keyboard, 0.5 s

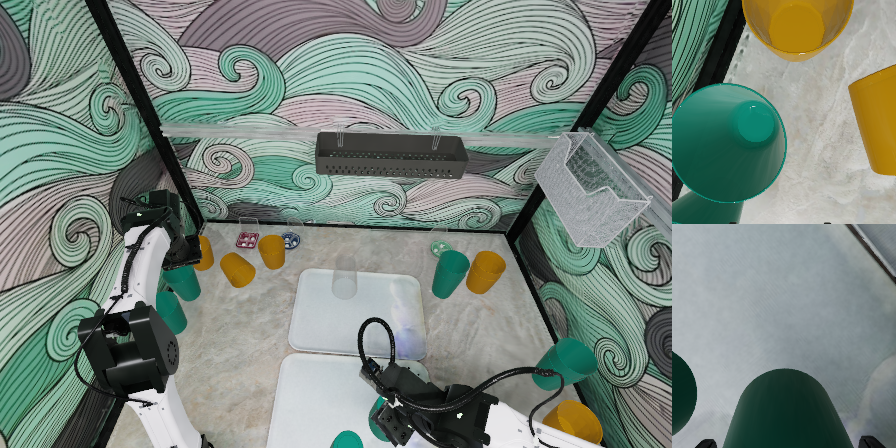R 114 751 185, -31 90 31, 68 -1 74, 64. L -389 673 502, -17 93 32, 93 5 35, 36. Camera 852, 1 72 69, 100 -1 0

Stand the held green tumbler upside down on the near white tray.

R> a4 f8 w1 x35 L> a9 f50 w20 x1
